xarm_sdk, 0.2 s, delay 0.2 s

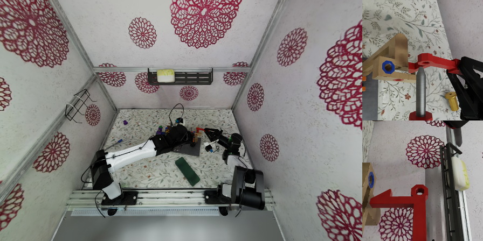R 332 -226 237, 64 77 0, -1 0 100, 14. L 289 -129 255, 58 -63 -52, -23 -74 63, 13. Camera -118 -61 887, 64 -1 -77, -1 -100 0
right.set_servo_cartesian([332.3, -225.9, 236.6, 89.7, 0.5, 139.9])
right.set_gripper_position(135)
left.set_servo_cartesian([288.6, -129.2, 255.3, 129.6, -35.0, 17.2])
left.set_gripper_position(129)

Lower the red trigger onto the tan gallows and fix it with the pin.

right.set_servo_cartesian([333.1, -226.8, 232.1, 90.0, -0.1, 139.9])
right.set_gripper_position(0)
left.set_gripper_position(0)
